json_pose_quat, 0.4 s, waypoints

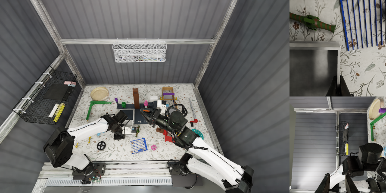R 212 -45 358, 52 85 1, 0 1 -100, 24. L 195 96 55, -1 -24 -97, -100 -2 1, 3. Camera -119 -55 894, 63 0 -78, -1 -100 -1
{"right": {"position": [0.212, -0.045, 0.358], "rotation": [0.685, -0.677, 0.191, -0.190], "gripper": 0.024}, "left": {"position": [0.195, 0.096, 0.055], "rotation": [0.088, 0.710, -0.693, 0.082], "gripper": 0.003}}

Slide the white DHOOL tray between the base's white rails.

{"right": {"rotation": [0.684, -0.677, 0.191, -0.190]}, "left": {"position": [0.189, 0.098, 0.041], "rotation": [0.096, 0.712, -0.692, 0.067], "gripper": 0.000}}
